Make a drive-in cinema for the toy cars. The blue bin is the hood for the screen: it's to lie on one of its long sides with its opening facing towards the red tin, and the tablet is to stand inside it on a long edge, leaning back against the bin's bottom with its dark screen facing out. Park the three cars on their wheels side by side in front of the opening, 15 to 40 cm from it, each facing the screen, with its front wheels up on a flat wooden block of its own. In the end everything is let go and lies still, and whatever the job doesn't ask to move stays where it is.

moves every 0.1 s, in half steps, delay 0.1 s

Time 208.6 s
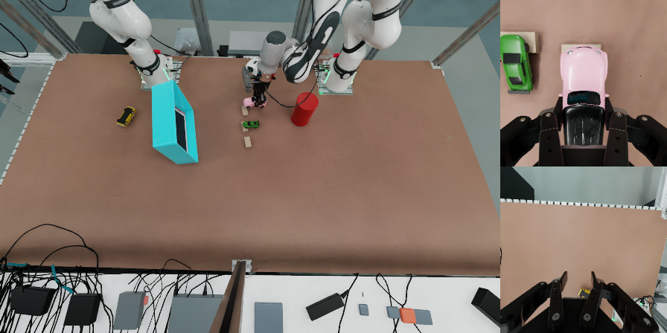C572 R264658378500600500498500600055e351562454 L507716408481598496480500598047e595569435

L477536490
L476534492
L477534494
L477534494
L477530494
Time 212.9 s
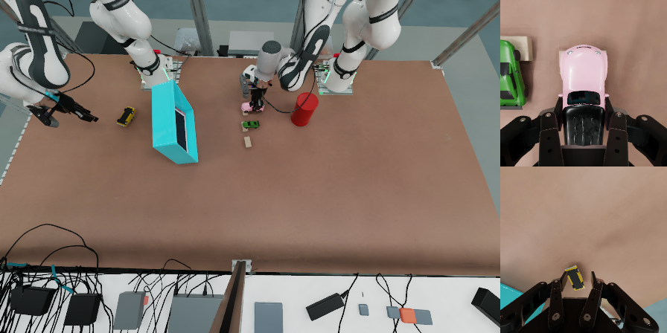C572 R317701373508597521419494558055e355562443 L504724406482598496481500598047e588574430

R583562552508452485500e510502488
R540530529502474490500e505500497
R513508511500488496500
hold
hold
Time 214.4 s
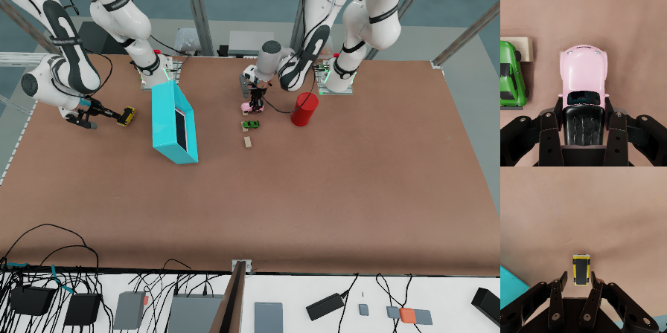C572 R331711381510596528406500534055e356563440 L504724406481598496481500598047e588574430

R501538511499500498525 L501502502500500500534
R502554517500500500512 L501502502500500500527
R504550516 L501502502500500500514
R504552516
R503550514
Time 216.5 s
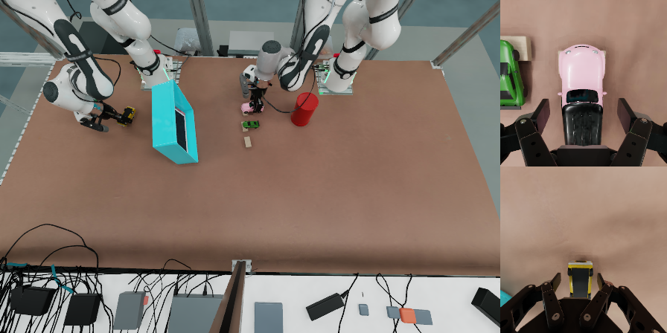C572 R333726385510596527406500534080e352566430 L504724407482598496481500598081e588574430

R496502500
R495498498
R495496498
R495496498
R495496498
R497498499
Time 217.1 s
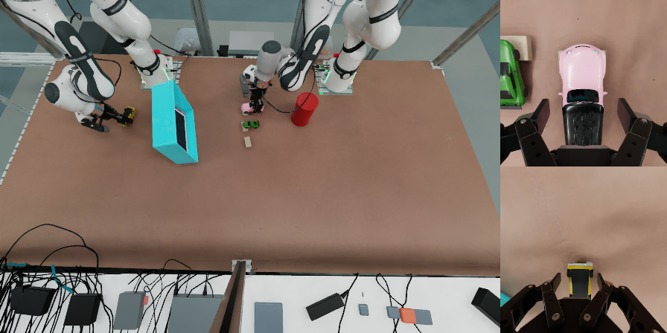C572 R332727385510596527406500534080e352566429 L504724406482598496481500598081e588574430

hold
hold
hold
hold
R501498502500502500460
R501498502500502500460
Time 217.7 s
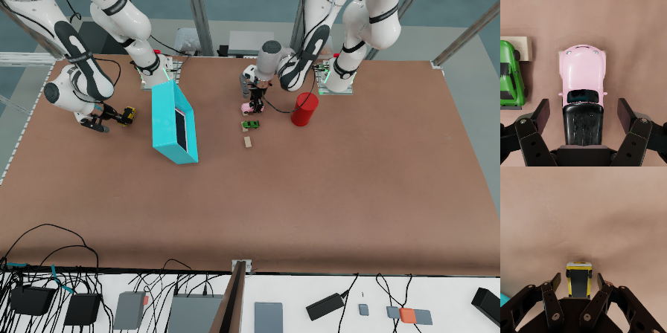C572 R332727385510596527406500534080e352566429 L504724406481598496481500598081e588574430

R501498502500500500460
R503498501500500500460
R503498501500500500460
R503498501500500500460
R503498501500500500460
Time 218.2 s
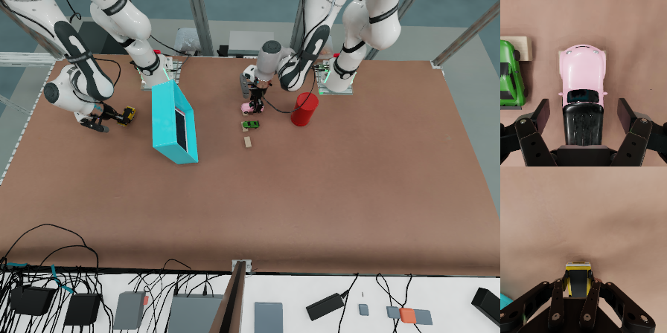C572 R332727385510596527406500534048e352566429 L504724406481598496481500598081e588574430

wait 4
R503474501 L499476498
R501450502 L499452498
R515408494499498494490 L503406489504496500500
R527372486497496490490 L512364480506492499500
R550350474494492483490 L525336460516486501500
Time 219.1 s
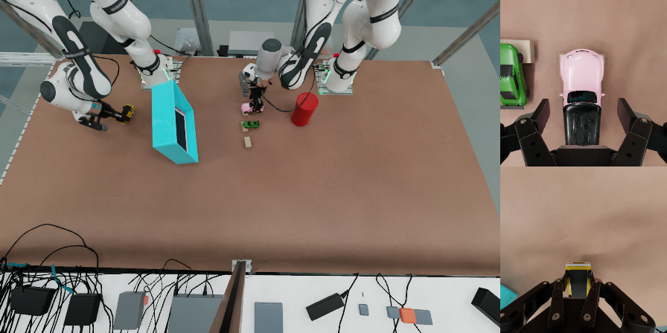C572 R333721386511595530406500534048e354565434 L503720406480598497479498598081e591572432

R548384475490492485490 L527366466512488501500
R561388473489488479490 L531366459518484504500
R574390473489486474490 L521374467529480512500
R587382469491484469490 L512368467537478519500
R595372458487482466490 L497360463537480528500
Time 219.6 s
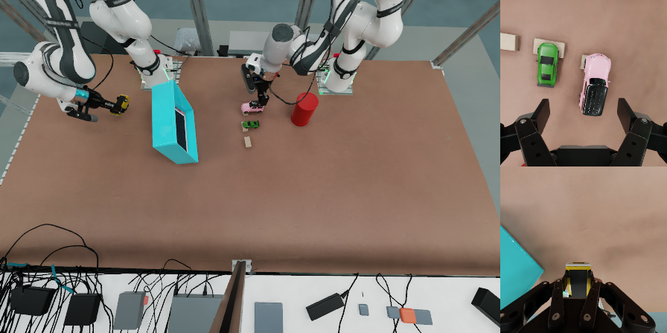C572 R342699383518594528405510530048e361561452 L506696397477597506466486593081e605565441

R600366453486480464490 L485358463535480534500
R602366454483480464490 L472364467534482539500
R604368453483480464490 L463372472532484544500
R609374453483480462490 L455382474529486548500
R610376452482480460490 L451388471525488552500
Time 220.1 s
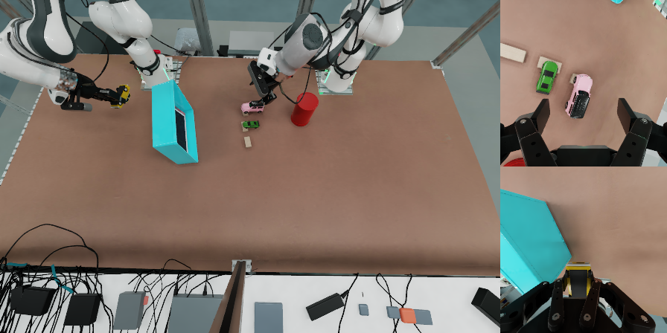C572 R360675377534590526406530519048e364562463 L504674388454587519457460581081e612563446

R601394457483482462490 L453402475518492549500
R589410459483484466490 L457412477514494545500
R579422462484486468490 L459420481510496542500
R560442467486488473490 L465432489508498532500
R562442468486488473490 L466432486506498533500
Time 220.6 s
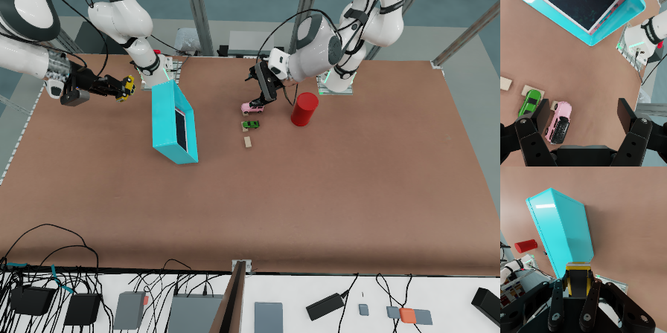C572 R378657372548585524412547507048e364562467 L498662381432571521462442572081e614562446

R569440467485488472490 L463430481505496536500
R578434464484488468490 L462424474503496541500
R564444467485490474490 L467434479502498535500
R566446466484490472490 L469434475500498536500
R570444466482490469490 L465432471501496538500
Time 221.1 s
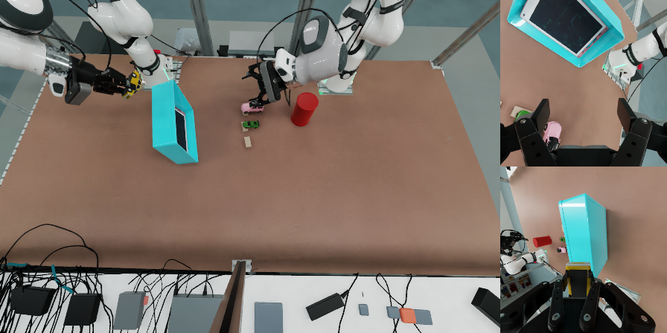C572 R390649369557579523419558499048e363562468 L494655377421558518468435569081e614562445

R580440463480488465490 L464426465499496541500
R564450467484490472490 L467436470498498535500
R569452467483490471490 L467436463496496536500
R577452465481490467490 L468434456495494539500
R586450462477488464490 L467430449494492541500
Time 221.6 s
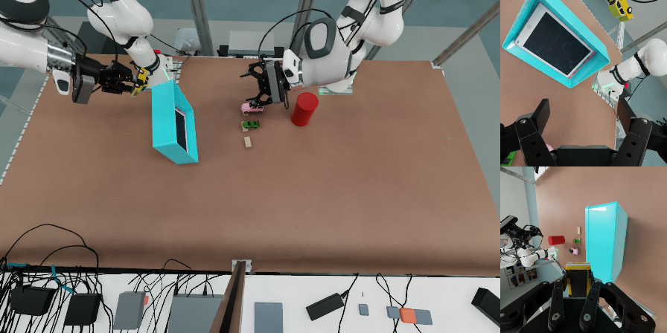C572 R402641367567572521429569489048e362562468 L491647371411544513476431568081e615562445

R565462464482492473490 L470444459495496534500
R568468461481492472490 L473448460494496532500
R576470456477492469490 L473448460493496530500
R584472453475492465490 L472446458494494532500
R591478453475492464490 L474452466495498525500
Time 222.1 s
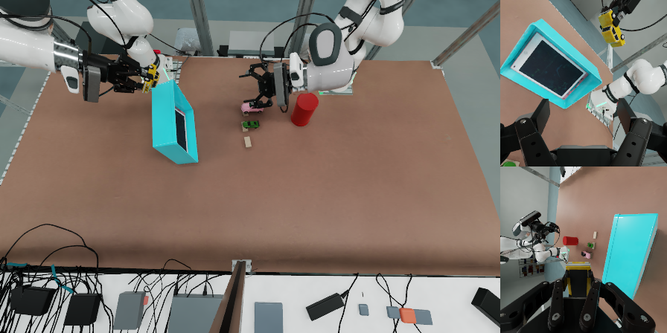C572 R416634366577561519443579477048e362562467 L490641365405530507482429568081e615563443

R595486453475492464490 L476460476495500521500
R587492455475494465490 L477466482495502516500
R590496456475494465490 L479468486496502513500
R593498457474494462490 L480470488496502513500
R582500458475496465490 L480470488496502513500
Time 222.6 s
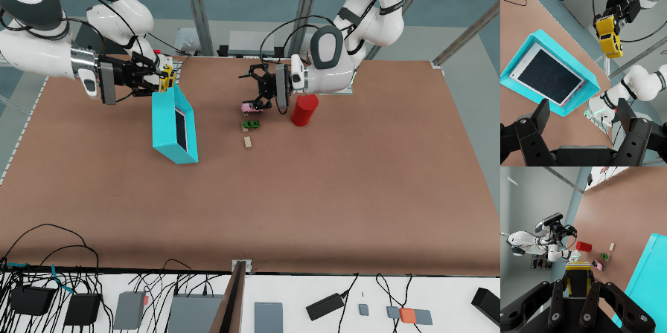C572 R432630363587547518462585463048e361562463 L489639363404526505485429569081e614563442

R585504459475498465490 L483476489497500511500
R589506459472498463490 L487488493499500507500
R576506461475500468490 L492496497
R580514463474500466490 L496500502
R581514461473502465490
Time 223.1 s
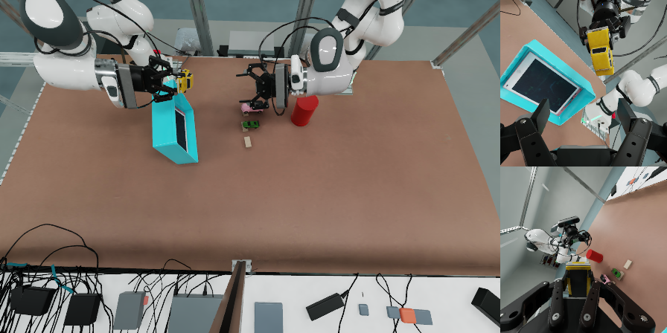C572 R448629361594530518483585450048e362561456 L487636361402521506489429570081e613563440

R568514463476502470490
R562520464478504471490 L502498504
R558520464479506473490
R551516465479506473490
R546516467481506476490
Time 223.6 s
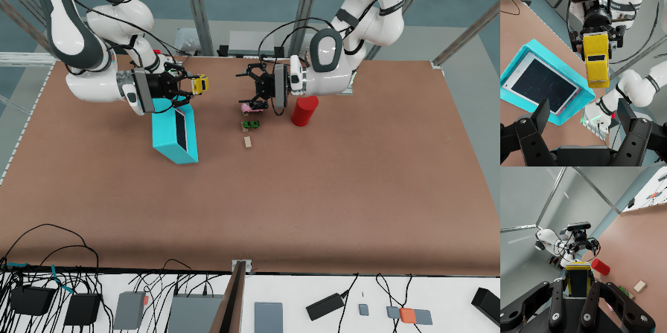C572 R460630361597514518499580440048e364561449 L486636361402520506489429570081e613563440

R533512467486506482490
R526510468489506483490
R524506468490506485490
R525504469488508486490
R526506468488508486490
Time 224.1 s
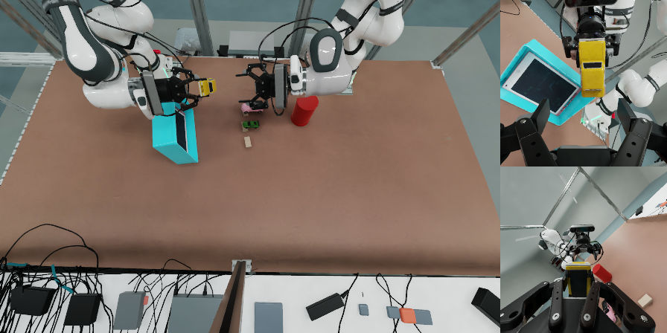C572 R465632360598507518507576435048e366562444 L486636361402520506489429570081e613563440

R527506470490506485490
R526508468490506485490
R519508468492506488490
R514508466494508492490
R511504465495508494490
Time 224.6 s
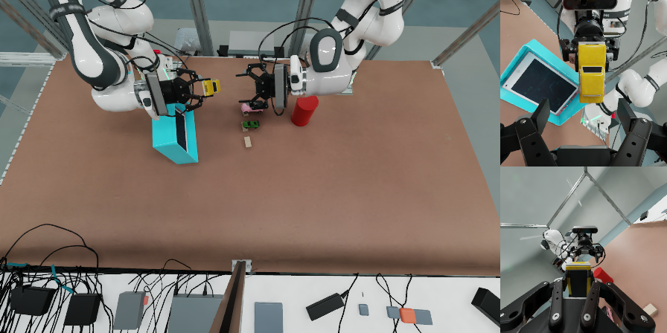C572 R468633361598502518511573432048e367562441 L486636361402520506489429570081e613563440

R509502466495508494490
R509502466495508494490
R509502466497508495490
R508506471498506496490
R504508478 L503502501
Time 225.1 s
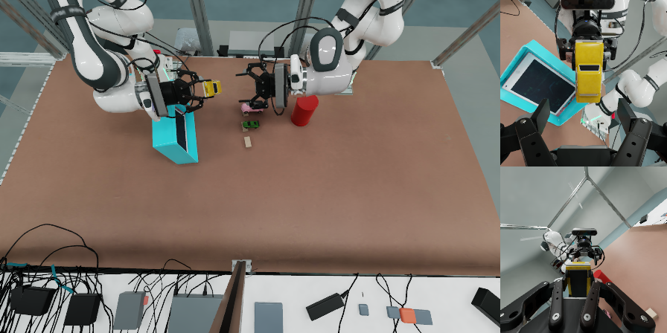C572 R469632359599500516511571431048e367563440 L486636361402520506489429570081e613563440

R502508486
R498504492
R498500496
R498496501
R497496504
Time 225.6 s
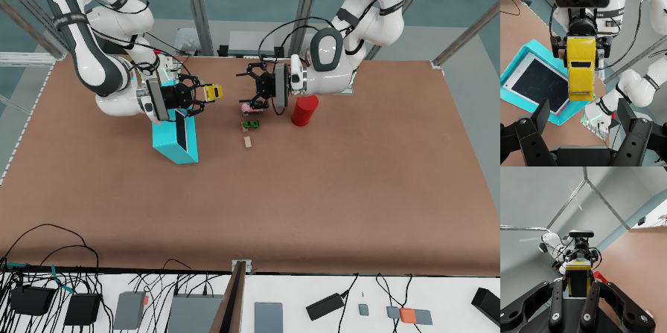C572 R469634356599500515511571431048e368563437 L487636362402520506489429570081e613563440

R497496504
R497496504
R497496504
R497496504
R497496504
R497498504
R497498504
R497498504
R497500504
R498502505
R498504505
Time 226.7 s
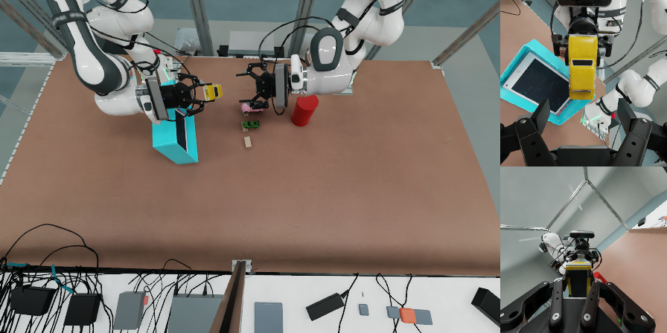C572 R469633356599500515511571430048e368563438 L487636362402521505489429569081e613563440

R498504505
R499502503
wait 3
L478504500
L457508500
L434512498499502498500
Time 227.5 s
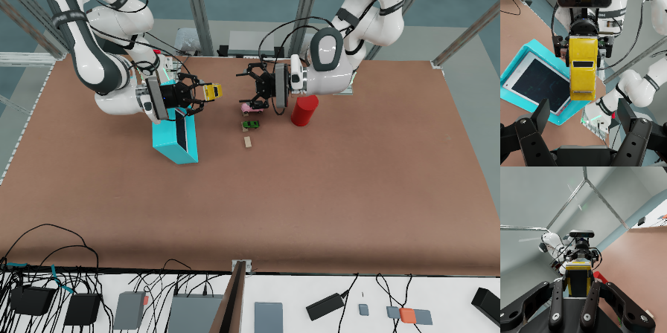C572 R469633357599500515510571430048e368563438 L486636362402521505489429570081e613563440

L417516496
L423518490
L425524485
L430526482
L434526482
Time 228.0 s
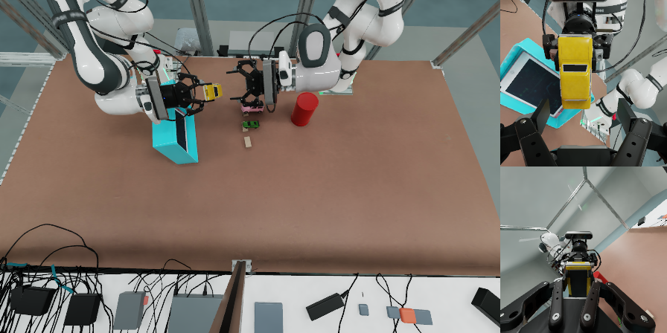C572 R469633357599500515510571430048e368563438 L478636364403522506488430570081e610564438

L438524485
L450520485
L454518485
L459518485
L457518486
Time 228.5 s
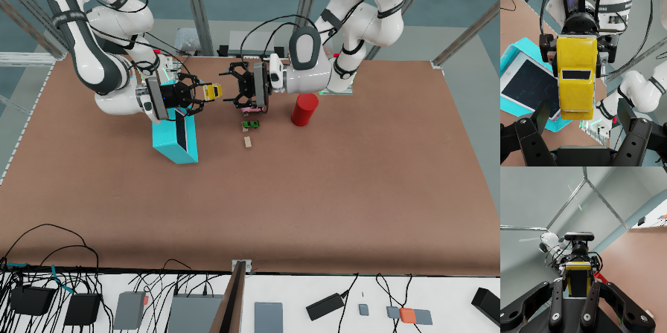C572 R469633357599500515510571430048e368563438 L472638364403522506488429569081e607566435

L455518487
L455520487
L459520485
L464520487
L470518486
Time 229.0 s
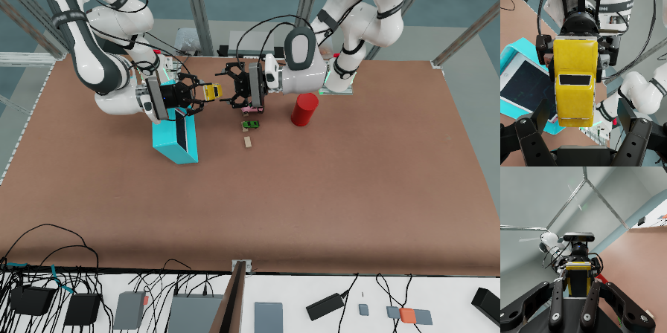C572 R469633357599500515510571430048e368563438 L468638364403522506488429569081e605566433

L473516487
L475516486
L476516488
L478516489
L484512490
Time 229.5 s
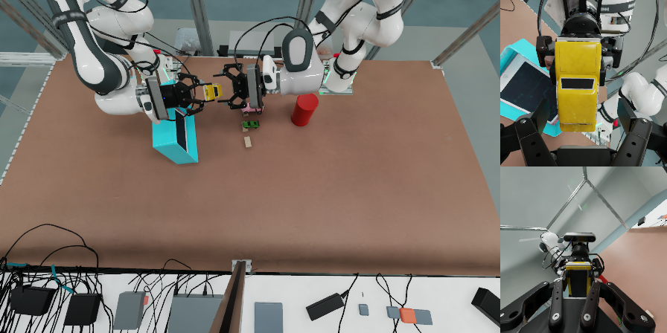C572 R469633357599500515510571430048e368563438 L467639363403522506488429569081e604567432

L490506494
L498500496
L503496501
L506494504
L506494504
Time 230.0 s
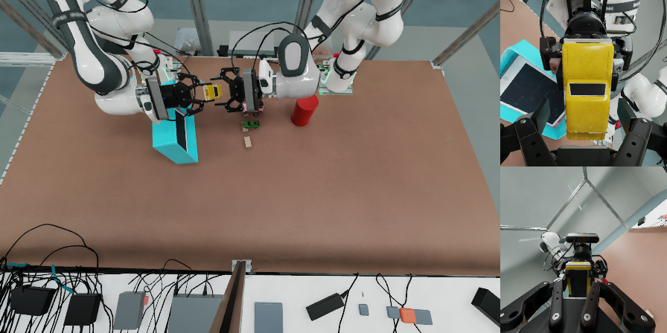C572 R469633357599500515510571430048e368563438 L464641362403521506489429570081e602569429

L506496504
L506496504
L506496504
L506496504
L506496504
L506496504
L506498504
L506500504
L505502504
L505502504
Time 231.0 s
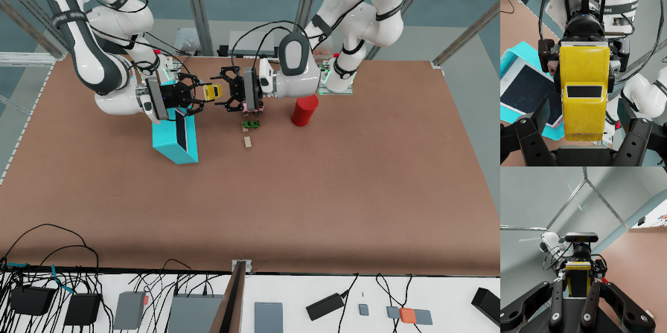C572 R469633357599500515510571430048e368563438 L464640362402521506489430570081e602568429

L504502503
hold
hold
hold
L500500500500500500460
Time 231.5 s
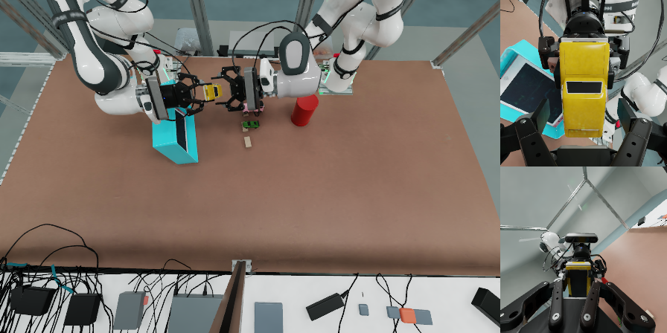C572 R469633357599500515510571430048e368563438 L465641362403522506489430570081e602568430

L500500500500500500460
L500500500500500500460
L500500500500500500460
L500500500500500500460
L500500500500500500460
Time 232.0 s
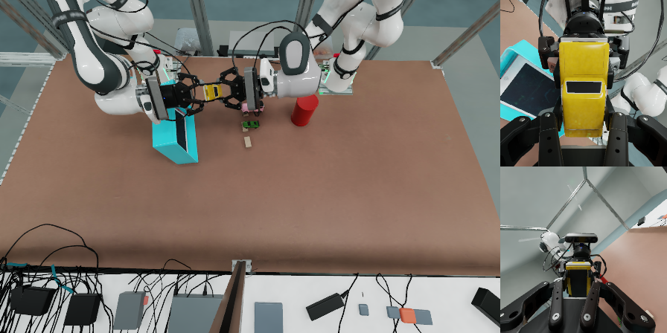C572 R469633357599500515510571430048e368563438 L465641362403522506489430570048e602568430

L500500500500500500460
hold
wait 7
R500500500500500500533
R500500500500500500533
R500500500500500500533
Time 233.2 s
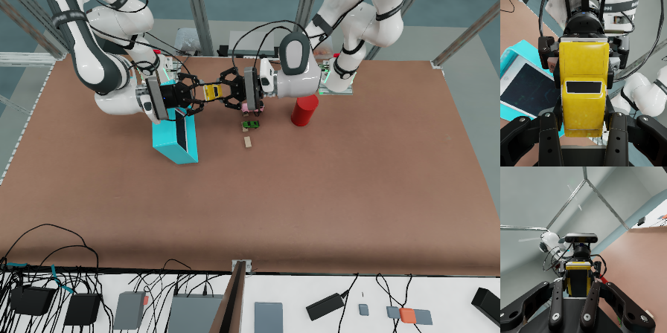C572 R469633356599500515510571430052e368563438 L465641362403522506489430570047e602568430

R500500500500500500525
R500502500500500500513 L497496499
L497496499
L497496499
L497496499
L497496499
L497496499
L497496499
hold
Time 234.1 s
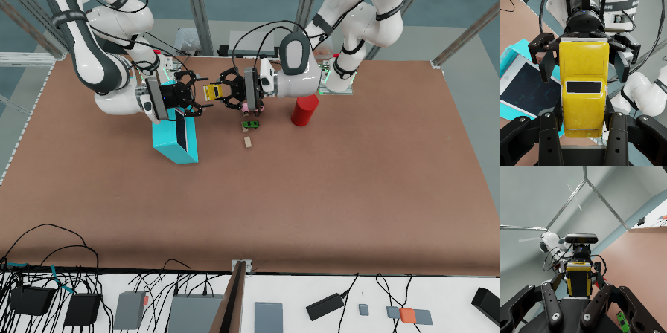C572 R469633356599500515510571430081e368563438 L465641362403522506489430570047e602568430

R481502498 L522494495
R464502496 L546488494
R437500492 L574500500500502496490
R415496488 L595514510501506488490
R413492488 L595524519502510486490
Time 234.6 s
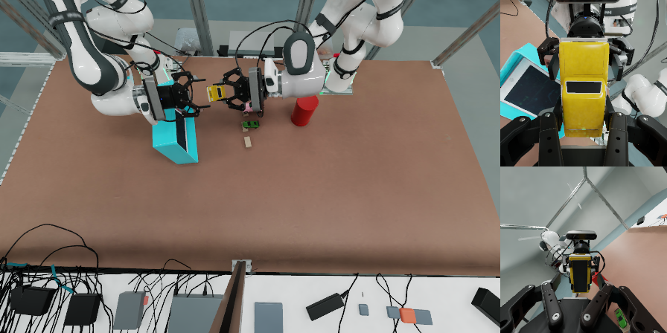C572 R465634356599501515510571430081e367563438 L470640360403522504487430571047e604567431

R410484490 L580550529502514477490
R410478495 L563572535501516468490
R416474498 L548582536501518466490
R411466498 L542592530499516462490
R409460497 L542598521498516461490
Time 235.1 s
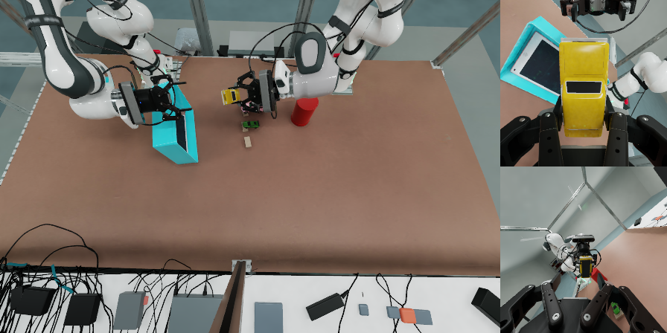C572 R450633352599500515510571431081e364563438 L481649364407536511482433572047e608565435

R416458498 L540594516496514462490
R425458498 L538598512495514460490
R436462497 L538604508494514458490
R448466500 L530600507494512462490
R465474502 L531604504493514461490
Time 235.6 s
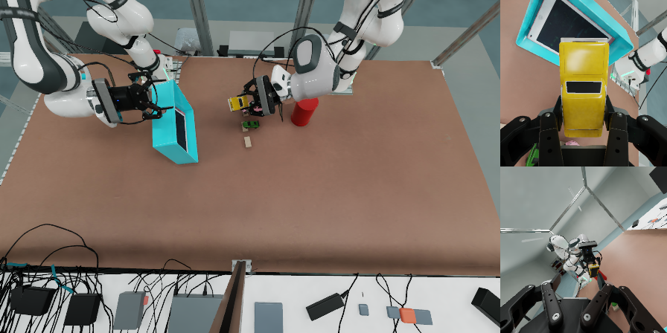C572 R436629350599500514510571431081e362563440 L489663366419557516474441576047e608565434

R480480506 L535608502491514460490
R490484507 L533596499492514462490
R493486508 L535598493490514463490
R493486508 L538600492486514460490
R493486508 L532588488487512466490
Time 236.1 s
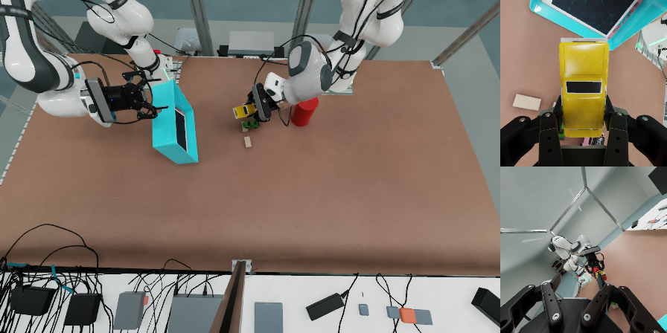C572 R433628350599500514510571431081e361562440 L496678367435574518468453582047e605567431

R493486508 L533592485483514464490
R494488505 L536598483480516461490
R496492505 L530584484484514468490
R497498504 L531588482481516467490
L536594477479518464490
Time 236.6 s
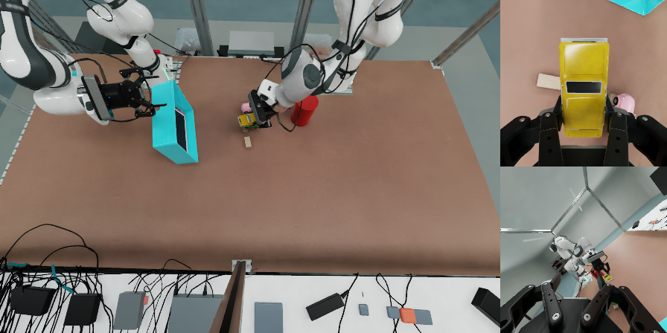C572 R432625351599500515510571430081e361562441 L503691365454588513467469589047e601569428

R501506502 L528578481483514471490
R501506502 L525586478480516470490
R500504500 L525592474474520466490
L520604474474520471490
L511608478479518477490
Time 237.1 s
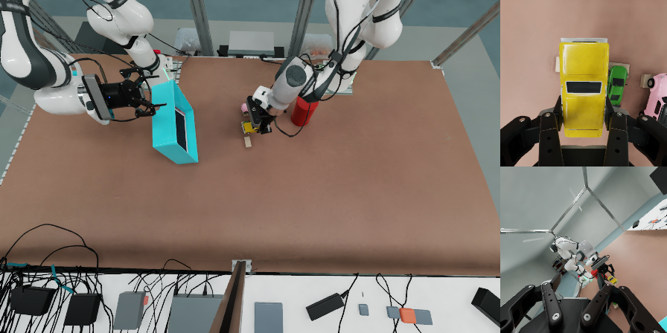C572 R432626351599500515510571431081e361562442 L509703361472596504473488596047e596572425

L508604485484514481490
L506592486487512484490
L504578487492508488490
L499562489496506493490
L499552489497504495490
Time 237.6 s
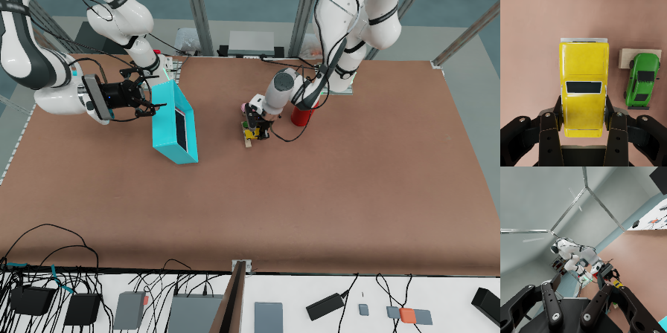C572 R432626351599500515510571431081e361562442 L510718360480598497479499598047e589577422

L498546487497504495490
L497544490498504496490
L497544490
L496544493
L496544493
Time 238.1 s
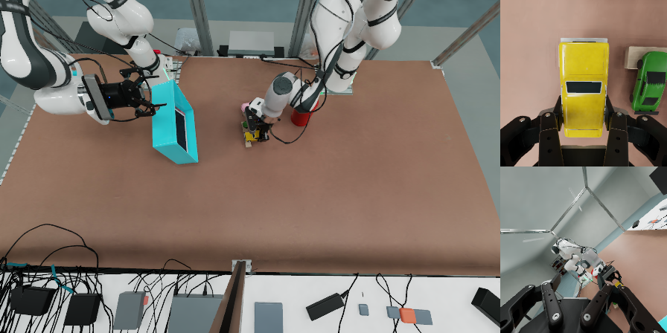C572 R432626351599500515510571431081e361562442 L511722360480598496478499598047e587579420

L496540493
L495534494
L495528494
L495524494
L495522496
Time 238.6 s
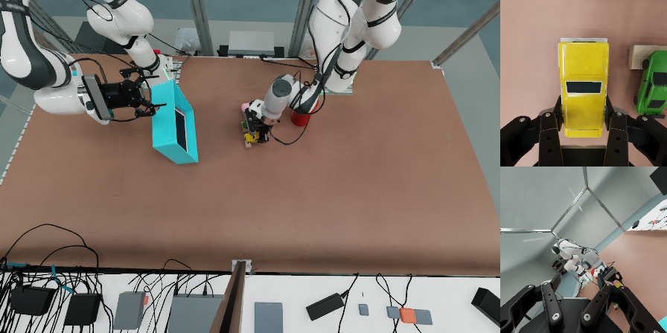C572 R432626351599500515510571430081e361562442 L511724359481598496478500598047e585581419

L495524496
L496522497
L496518497
L498510496
hold
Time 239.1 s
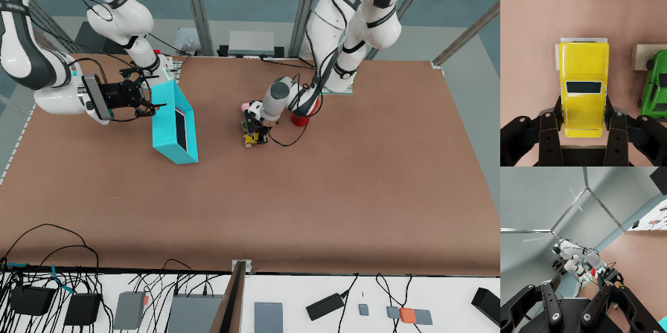C572 R432626351599500515510571430081e361562442 L510727359482598496481500598047e584582417

L500496500
L501492502
L502494504
L502494504
L504494503
L504494503
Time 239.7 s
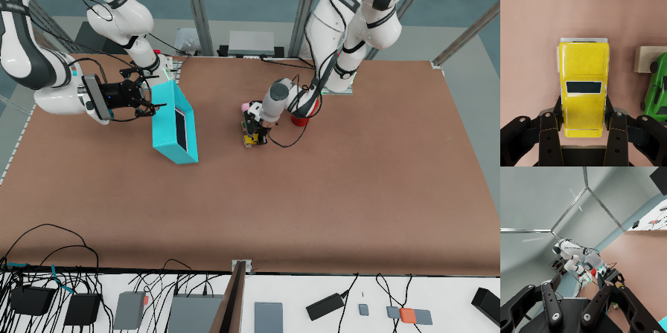C572 R432626351599500515510571430081e361562442 L510728358482598496481500598047e584583416

L504494503
L504494503
L504494503
L504494503
L504496503
L505496504
L505498504
L505500506
L505500506
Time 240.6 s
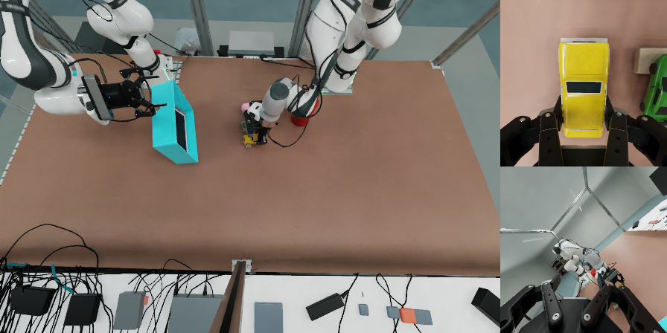C572 R432626351599500515510571430081e361562442 L509727358481598496480500598047e584583417

L505500504
L504500503
hold
hold
hold
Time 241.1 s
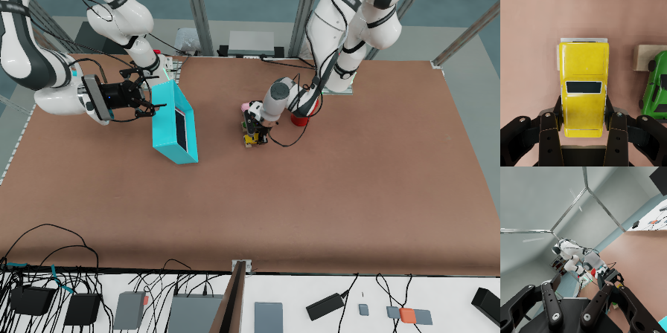C572 R432626351599500515510571430081e361562441 L510727359482598496480500598047e584583417

hold
L498502501
L498504501
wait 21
L496498497
L496498497
L496498497498500501518
L496498497498500501518
